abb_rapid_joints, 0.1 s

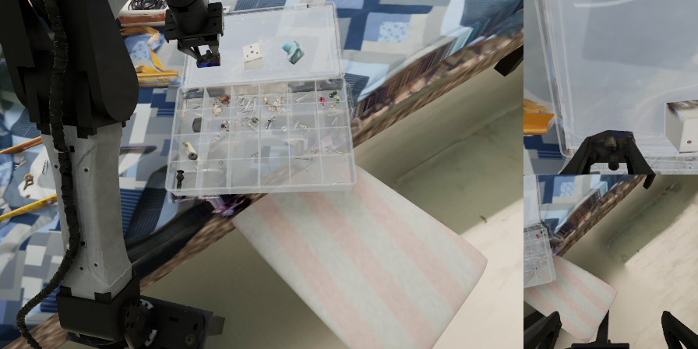R joints -12 77 98 -83 -6 -10, 278 -273 325, 47 0 -88, -1 -100 -1, 93. L joints 2 140 124 -70 0 -12, 491 247 61, 8 0 -100, 24 -97 2, 33. Camera 54 -6 559, 37 17 -91, 20 -97 -10
T_ROB_R: MoveAbsJ [-11.8,77.2,98.3,-83.4,-5.7,-10.2], vmax, fine, tool0;
T_ROB_R: g_MoveTo 92.9;
T_ROB_L: MoveAbsJ [2.4,139.5,124.3,-70.3,0.4,-11.8], vmax, fine, tool0;
T_ROB_L: g_MoveTo 33.2;

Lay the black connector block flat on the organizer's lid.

T_ROB_R: g_MoveTo 93.2;
T_ROB_L: MoveAbsJ [2.4,140.4,124.5,-68.0,1.1,-10.4], vmax, fine, tool0;
T_ROB_L: g_MoveTo 29.1;
